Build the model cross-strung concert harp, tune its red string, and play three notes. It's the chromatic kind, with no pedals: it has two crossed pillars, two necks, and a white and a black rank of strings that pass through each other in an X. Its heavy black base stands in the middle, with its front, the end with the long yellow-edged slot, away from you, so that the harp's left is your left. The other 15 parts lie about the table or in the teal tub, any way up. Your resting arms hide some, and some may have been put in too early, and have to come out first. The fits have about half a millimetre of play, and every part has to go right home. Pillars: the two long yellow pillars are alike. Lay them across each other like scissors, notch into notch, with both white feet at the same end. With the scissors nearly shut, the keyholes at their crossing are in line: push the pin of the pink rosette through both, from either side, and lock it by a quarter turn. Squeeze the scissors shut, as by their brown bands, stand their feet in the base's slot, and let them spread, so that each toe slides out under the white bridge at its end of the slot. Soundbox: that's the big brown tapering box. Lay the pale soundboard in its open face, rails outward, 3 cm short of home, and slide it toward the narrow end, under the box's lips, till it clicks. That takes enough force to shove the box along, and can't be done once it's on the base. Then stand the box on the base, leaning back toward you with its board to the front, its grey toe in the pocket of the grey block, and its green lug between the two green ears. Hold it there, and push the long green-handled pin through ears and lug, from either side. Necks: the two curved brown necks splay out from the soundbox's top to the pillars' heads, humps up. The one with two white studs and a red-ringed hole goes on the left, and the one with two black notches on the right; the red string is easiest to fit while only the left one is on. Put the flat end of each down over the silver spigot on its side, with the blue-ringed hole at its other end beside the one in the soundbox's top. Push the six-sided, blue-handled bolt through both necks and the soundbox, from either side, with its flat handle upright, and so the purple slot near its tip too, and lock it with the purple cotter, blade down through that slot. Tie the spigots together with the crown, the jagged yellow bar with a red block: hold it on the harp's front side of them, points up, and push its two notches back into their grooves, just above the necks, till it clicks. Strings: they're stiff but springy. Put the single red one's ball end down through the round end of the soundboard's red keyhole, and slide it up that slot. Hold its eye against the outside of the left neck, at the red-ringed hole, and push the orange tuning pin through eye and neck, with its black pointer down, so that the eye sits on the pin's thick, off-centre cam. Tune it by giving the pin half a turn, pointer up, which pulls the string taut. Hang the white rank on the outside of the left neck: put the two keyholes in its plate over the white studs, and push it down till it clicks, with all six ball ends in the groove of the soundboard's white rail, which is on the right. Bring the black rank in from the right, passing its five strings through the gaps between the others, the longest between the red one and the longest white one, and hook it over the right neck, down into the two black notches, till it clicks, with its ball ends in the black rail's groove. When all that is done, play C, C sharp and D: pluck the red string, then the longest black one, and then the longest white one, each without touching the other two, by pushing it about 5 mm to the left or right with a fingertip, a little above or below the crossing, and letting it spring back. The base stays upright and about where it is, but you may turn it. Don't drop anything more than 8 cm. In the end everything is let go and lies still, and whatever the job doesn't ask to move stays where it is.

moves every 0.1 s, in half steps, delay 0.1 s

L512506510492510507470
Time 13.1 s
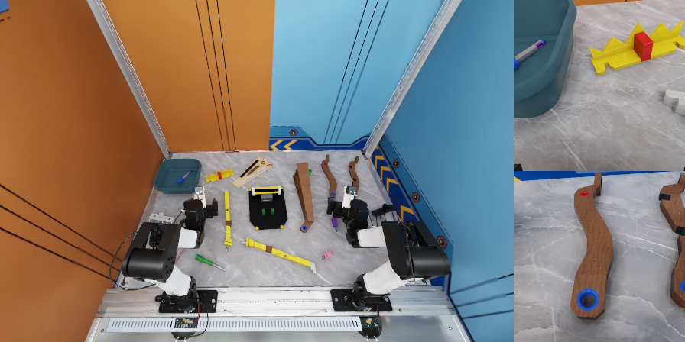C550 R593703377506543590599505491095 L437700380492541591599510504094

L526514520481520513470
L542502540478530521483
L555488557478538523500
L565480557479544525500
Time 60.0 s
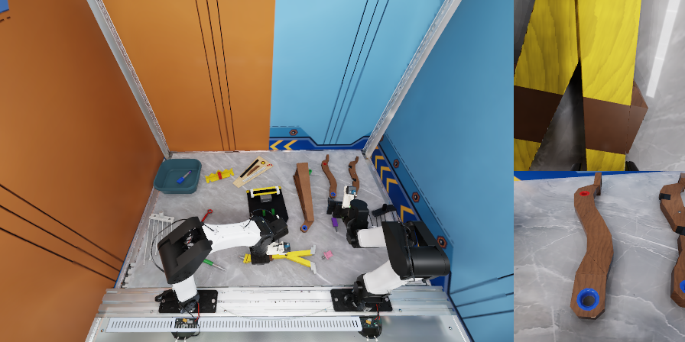C550 R593703377506543590600505491095 L501714320498600499508499400026

L508500499
L506500500
L504500499
hold
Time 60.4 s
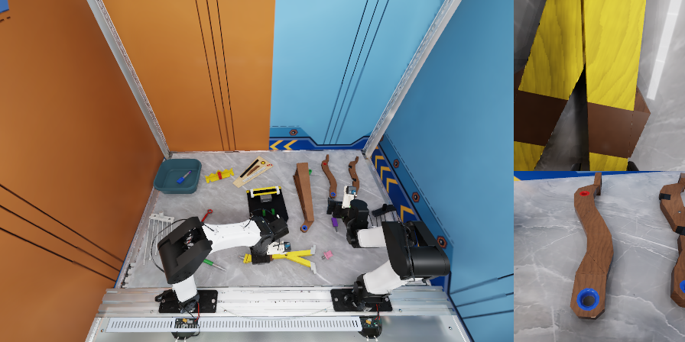C550 R593703377506543590600505491095 L502714320499600500509500400026

hold
hold
hold
R498516501486494492460 L492476495497500503500
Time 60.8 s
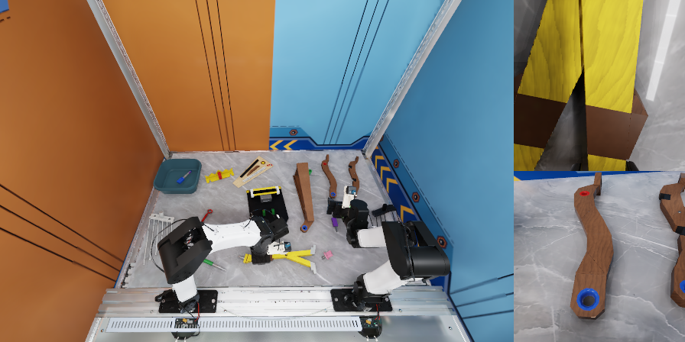C550 R593703377506543590600505491095 L502714320500600499509499400026

R497532503474488486460 L486454490496500506500
R498534511465480479467 L495432498499500503500
R496530518461476474488 L508416505502500495500
R499528515456472473494 L508432505504500494500
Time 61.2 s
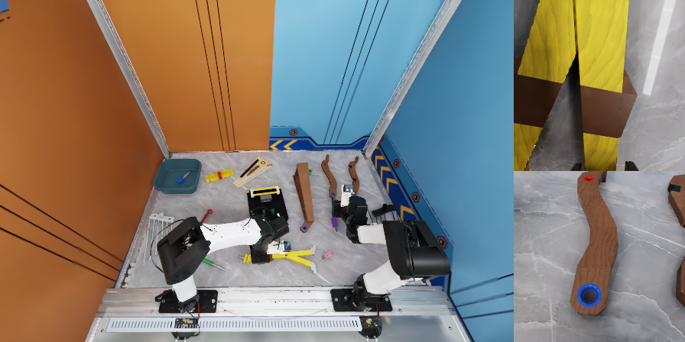C550 R593705379505550586600498496047 L502710319498600498509498400026

R500532506452470475500 L501456502
R500532494451468475500 L495478498
R499532485447466477500 L495484498
R496526476448464479500 L500484500
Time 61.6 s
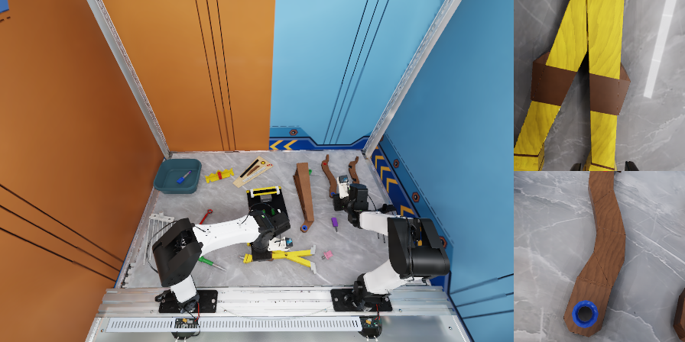C550 R593704384502563578599486509044 L502705320499600499509499400026

R496520472448462481500 L501484502
R497518463451460484500 L503484503
R497518456451458484500 L503486503
R497524446453456487500 L503490501
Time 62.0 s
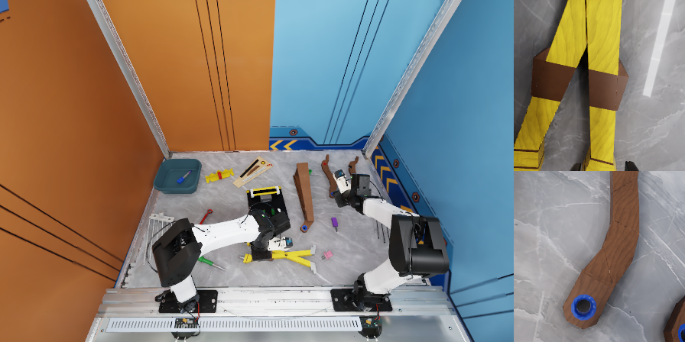C550 R594701384498575566594479528044 L502704320499600499509499400026

R497526439454454489500
R499530432454452491500
R497530427456450495500
R493526424457448499500
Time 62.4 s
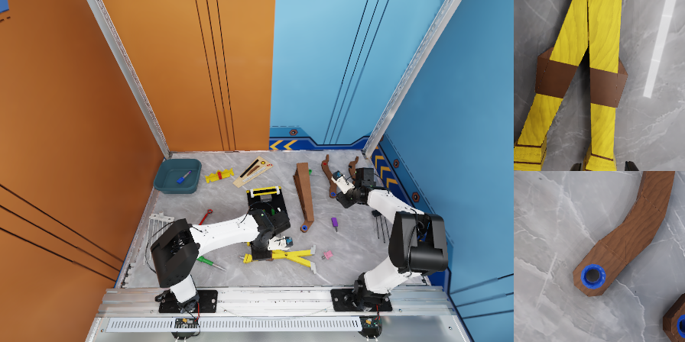C550 R596702380492585551585478548044 L502703320500600499509499400026

R490520421458446502500
R488512419460446506500
R484508416461446510500
R480504411462446514500
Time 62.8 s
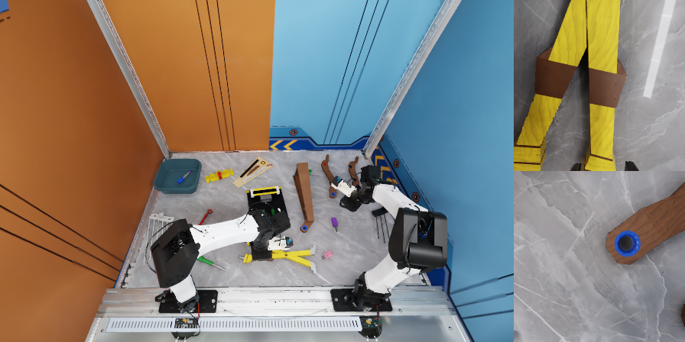C550 R597702373485592536571485569044 L503703320500600499509499400026

R479502408462448518500
R474504401461448521500
R471506396460450525500
R465510385460452530500
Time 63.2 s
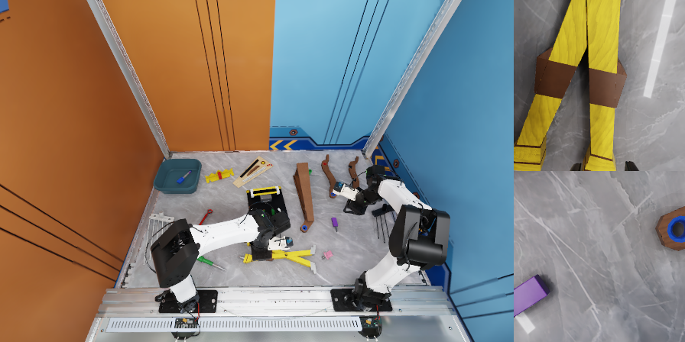C550 R598701367477595523556494582044 L503703320500600499509499400026

R459510376457454533500
R457504375458458537500
R453500370457458541500
R450490369457462545500
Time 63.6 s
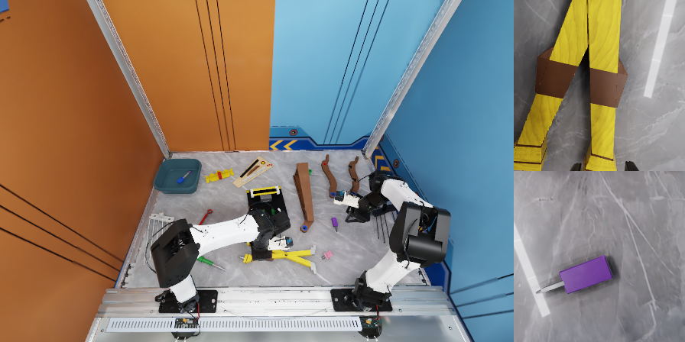C550 R596703355465594504536510593044 L502703320500600499509499400026

R448486368458464549500
R451484388462474542500
R452478396464478543500
R452472405466480540500
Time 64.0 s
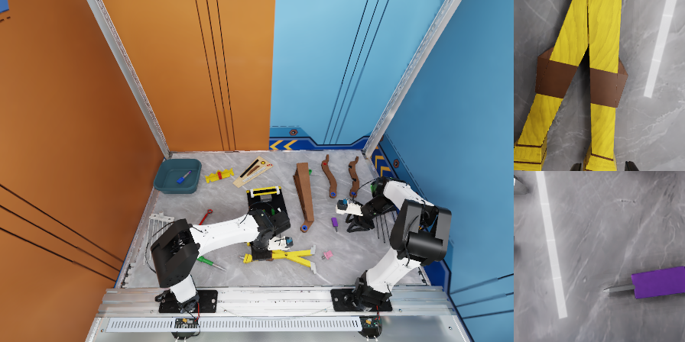C550 R593703344454588489519521596044 L502703320500600499509499400026

R455470406464482541500
R459472417466488536500
R461470423466490536500
R463468426467492533500
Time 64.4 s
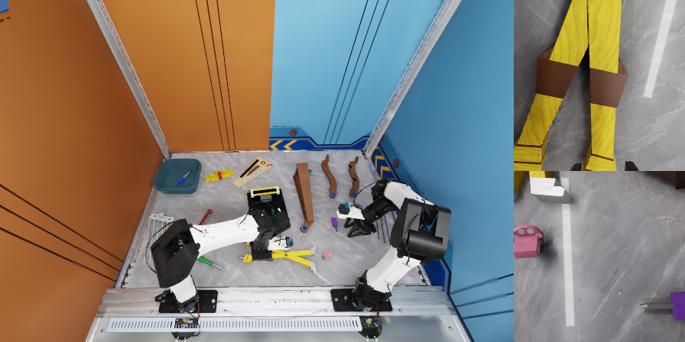C550 R591702339447583481508527596044 L502703320500600499509499400026

R463468428467494533500
R464466430467496531500
R465466432469496531500
R465466434467498531500
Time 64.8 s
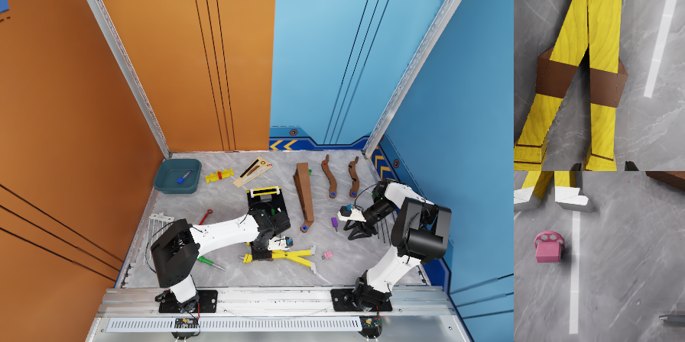C550 R589701336443579477502529596044 L502703320500600499509499400026

R465466434467498531500
R469466439468500529500
R469468443468500524500
R471468449470502522500
